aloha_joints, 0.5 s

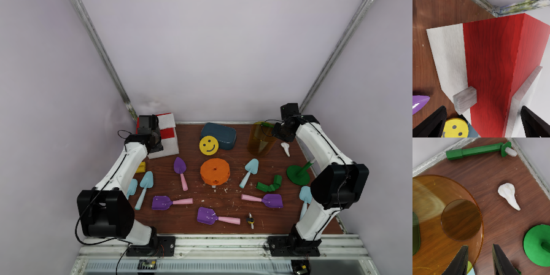R joints 1 108 103 -56 13 30, 469 -329 191, 45 -21 -87, -51 -86 -6, 27. L joints -1 91 79 -33 -12 -100, 448 329 216, 69 18 -70, 68 16 72, 93. Camera -49 63 800, 64 1 -77, 0 -100 -1
[-0.012, 1.587, 1.372, -0.568, -0.205, -1.747, 1.00, 0.025, 1.889, 1.794, -0.969, 0.225, 0.516, 0.29]

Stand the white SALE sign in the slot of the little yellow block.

[-0.071, 1.581, 1.377, -0.605, -0.228, -1.795, 1.00, 0.025, 1.889, 1.794, -0.969, 0.225, 0.516, 0.29]
